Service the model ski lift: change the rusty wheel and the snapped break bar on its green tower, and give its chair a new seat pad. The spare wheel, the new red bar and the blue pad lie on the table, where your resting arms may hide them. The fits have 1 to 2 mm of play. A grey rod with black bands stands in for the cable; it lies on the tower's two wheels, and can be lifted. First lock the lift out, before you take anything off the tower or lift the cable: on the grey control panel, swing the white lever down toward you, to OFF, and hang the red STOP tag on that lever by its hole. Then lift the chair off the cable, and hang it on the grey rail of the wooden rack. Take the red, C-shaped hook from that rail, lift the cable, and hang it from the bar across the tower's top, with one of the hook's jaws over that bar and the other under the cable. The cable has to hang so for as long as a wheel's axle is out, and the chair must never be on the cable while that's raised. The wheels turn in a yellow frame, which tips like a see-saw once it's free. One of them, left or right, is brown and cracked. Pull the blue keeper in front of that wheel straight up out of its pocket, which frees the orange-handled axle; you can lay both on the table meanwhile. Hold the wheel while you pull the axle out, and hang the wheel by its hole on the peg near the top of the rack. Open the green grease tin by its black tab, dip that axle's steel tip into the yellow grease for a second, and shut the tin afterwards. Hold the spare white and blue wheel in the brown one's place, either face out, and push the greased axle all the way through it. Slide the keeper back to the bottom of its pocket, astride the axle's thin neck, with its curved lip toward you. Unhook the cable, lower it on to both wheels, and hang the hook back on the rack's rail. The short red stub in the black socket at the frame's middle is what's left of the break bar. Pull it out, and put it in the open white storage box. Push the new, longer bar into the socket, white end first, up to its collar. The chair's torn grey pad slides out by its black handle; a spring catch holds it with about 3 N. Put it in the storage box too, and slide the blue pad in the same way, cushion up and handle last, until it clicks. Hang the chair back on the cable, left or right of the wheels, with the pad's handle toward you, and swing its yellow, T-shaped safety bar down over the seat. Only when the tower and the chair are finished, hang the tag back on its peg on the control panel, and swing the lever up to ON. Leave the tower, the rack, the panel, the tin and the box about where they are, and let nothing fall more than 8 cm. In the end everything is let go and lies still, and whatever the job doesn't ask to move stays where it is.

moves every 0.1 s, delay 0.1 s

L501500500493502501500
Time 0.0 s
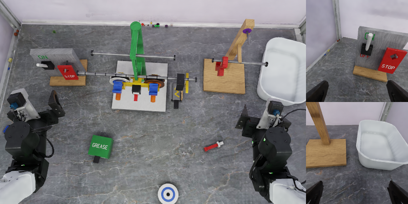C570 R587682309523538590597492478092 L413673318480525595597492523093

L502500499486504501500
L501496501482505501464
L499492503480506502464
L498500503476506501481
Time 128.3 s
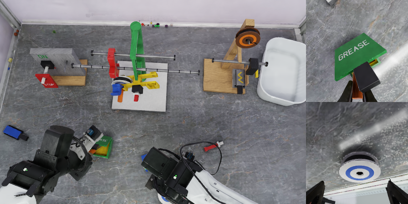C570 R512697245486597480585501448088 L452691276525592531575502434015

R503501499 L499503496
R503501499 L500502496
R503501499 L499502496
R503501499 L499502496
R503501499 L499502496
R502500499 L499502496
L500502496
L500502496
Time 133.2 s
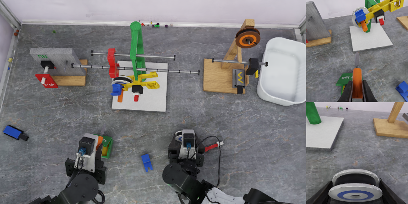C570 R529697292504537593600495497064 L463670280516551584597505478015

R498500505504501504500 L505480507507498494490
R493500503502499504500 L505481507507498494490
R488499501501499504500 L505481507507498494490
R489500501501499504500 L504481507507498494490
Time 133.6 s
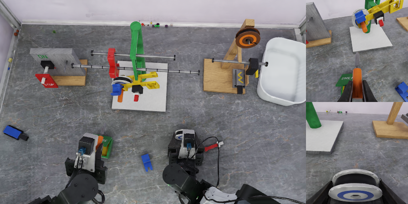C570 R528697293505535594600497496064 L463670280516551585597505478015

R491500503501499504500 L505481507507498494490
R491500502501499504500 L505481507507498494490
R492500502501499504500 L505481507507498494490
R492500502501499504500 L504481507507498494490
R492500502501499504500 L505481507507498494490
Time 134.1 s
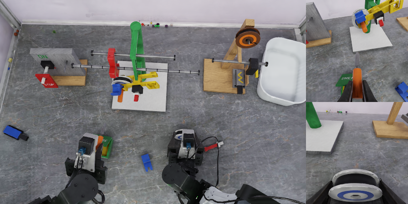C570 R528697293505535593600497496064 L463669280517550585597505478015

R492500502501499504500 L504482507506498495490
R492500502501499504500 L503483506506498495490
R492500502501499503500 L503483506506498495490
R493500501501499503500 L503484506505498496490
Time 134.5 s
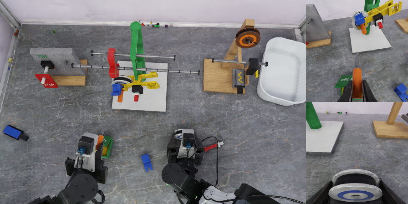C570 R528697293505534594600498495064 L464669281517550585597504478015

R495500501 L503484506505498496490
R496500500 L503484506505498496490
R497500500 L502486505505498496490
R497500500 L502487505505498496490
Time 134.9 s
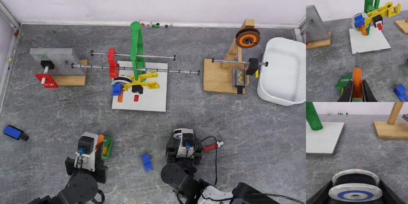C570 R527697293505534594600499495064 L464668281517549585598504478015

R497500500 L502488505505498496490
R497500500 L501488504504498497490
R497500500 L501489504504498497490
R497499500 L501490504504498497490
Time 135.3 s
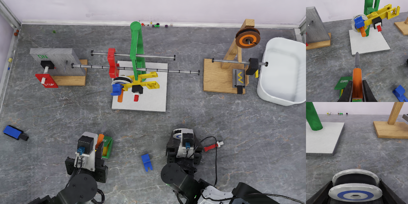C570 R527697293505534594600499495064 L464667281518548586598503478015

R497500500 L501490504504498497490
R497500500 L501490504504498497490
R498500500 L501490503504498497490
R498500500 L501491503504498497490
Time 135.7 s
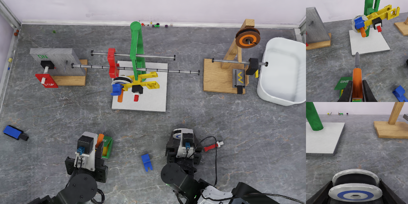C570 R527697293504534594600500496064 L464667281517548586598503479015

R498500500 L501492503503498498490
L501493503502499498490
L501493502502499498490
L501494502
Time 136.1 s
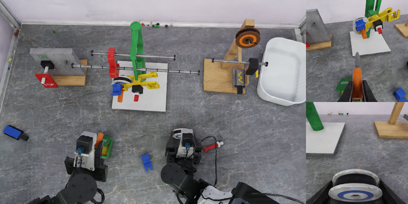C570 R526697293504534594600500496064 L464666282517547587598503480015

L502494502
L501494502
L501494502
L501494502
R500500499500500500523 L502494502
R500500499500500500523 L502494501
R501499500500500499516 L502494501
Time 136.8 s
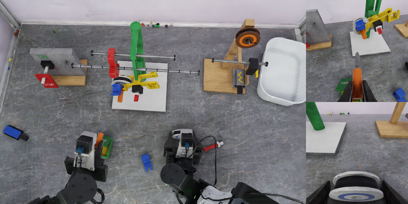C570 R525698293502534594600501498085 L464666282517547587598503480015

R503498501 L501494502
R504498502 L501494502
R505497502 L501494502
R510506499491502497500 L501494502
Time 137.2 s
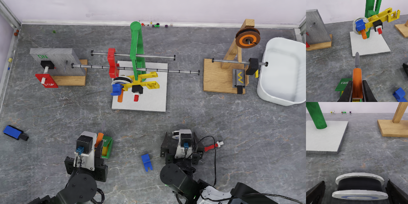C570 R525698293501535594600501499086 L464666282517547587598503480015

R515514496481502494500 L501494502
R514510496476502496500 L502494502
R512502498474502498500 L502494501
R511500496473502499500 L502494501
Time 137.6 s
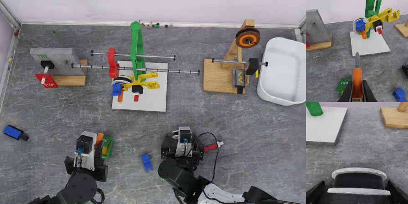C570 R525700292501552586600500499086 L464666282517547587598503480015

R512503494471502497500 L501494502
R513504492471501497500 L501494502
R513503491470501496500 L501494502
R513505493472502496500 L502494502
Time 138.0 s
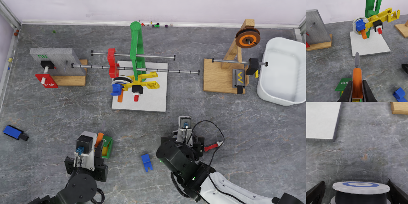C570 R525700293500573569600501499086 L464666282517547587598503480015

R512506496474502496500 L501494502
R512502500481502496500 L501494502
R513501501487502496500 L502494502
R512500498492501496500 L502494501
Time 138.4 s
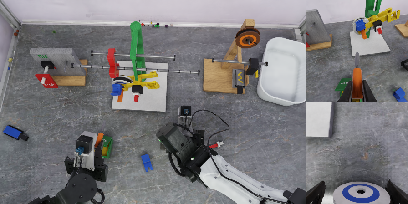C570 R525700294500585553600502497086 L464666282517547587598503480015

R510499498496501496500 L502494501
R506499497498500497500 L501494502
R503498497 L501494502
R502497499 L501494502
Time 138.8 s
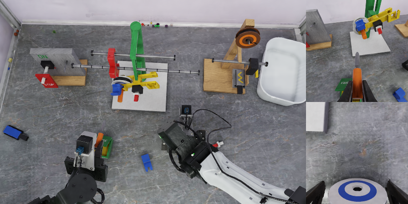C570 R526700293500587550600501497086 L464666282517547587598503480015

R504496501 L502494501
R504496502 L501494502
R505496502 L501494502
R504496502 L501494502
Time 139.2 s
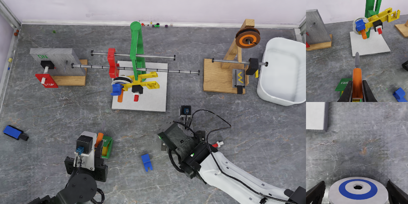C570 R525700292500587549600501497086 L464666282517547587598503480015

R504496502 L502494501
R504496503 L502494501
R504496503 L501494502
R504496503 L501494502
R505497502 L501494502
R505497502 L501494502
R505497502 L501494502
R505497502 L502494501
R504497503 L502494501
R504496503 L501494502
R504496503 L501494502
R504497503 L501494502
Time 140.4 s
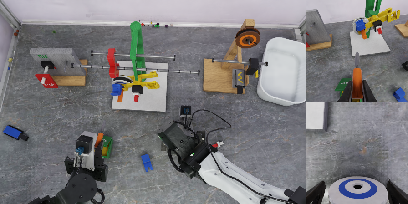C570 R526700292501587549600501497086 L464666282517547587598503480015

R504497503 L502494501
R504497503 L501494502
R504497503 L501494502
R504497503 L501494502
R504497503 L502494501
R504497503 L502494501
R504497503 L501494502
R504497503 L501494502
R504499503 L501494502
R503501502500502498500 L502494502
R502501502 L501494502
R502501501 L501494502
R502500501501501499500 L502494501
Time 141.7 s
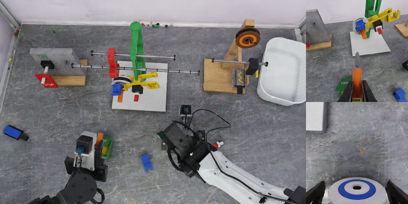C570 R526700293502587549600500497086 L464666282517547587598503480015

R502498501501501500500 L502494501
R502498501 L502494502
R502498501 L501494502
R501498501 L501494502
R501498501 L501494502
R501498501 L501494502
R501498500 L501494502
R501498500 L502494501
R501498500 L502495501
R501498500 L502495501
R501498500 L501495502
L501495502
L501494502
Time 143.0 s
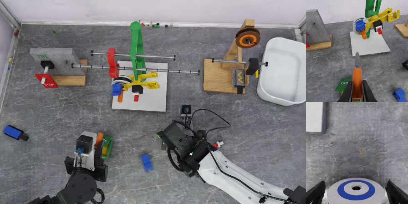C570 R526700293503587550600499496086 L464666282517547587598503480015

L501495502
L501494502
L501494502
L502494501
L502495501
L502495501
L501494502
L501495502
L501494502
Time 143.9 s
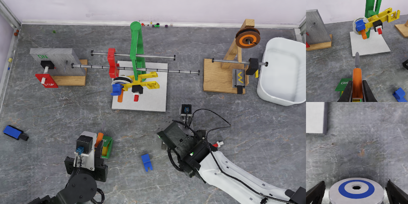C570 R526699293503587550600500496086 L464666282517547587598503480015

L501494502
L501494502
L501495502
L502494501
L502495501
L501494502
R500500500500500500471 L505486505504496496490
R500500501500500500471 L509477507506492494490
R495490499500498507484 L527466514508491492490
R490481497499497514495 L542459519510491491490
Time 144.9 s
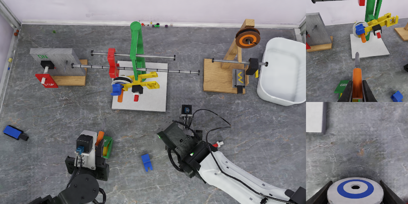C570 R526699292502587550600500496063 L467661283516543589598500483015

R495473496502496526495 L553467523510491492490
R501470498504496535495 L556475524510490492490
R504472498505498540505 L555490522509491493490
R497470501505498543500 L555500522508492494490
